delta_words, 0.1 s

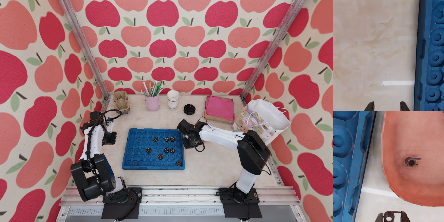R 155 823 393, 5 98 19, 97 -9 23, 16. L -316 761 387, 0 97 24, 100 0 -2, 26. Camera 875, 0 78 63, 100 0 0

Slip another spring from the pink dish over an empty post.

R left 33 up 22 away 4 tipaway 18 cw 5 tipleft 4 close 6 L open 1
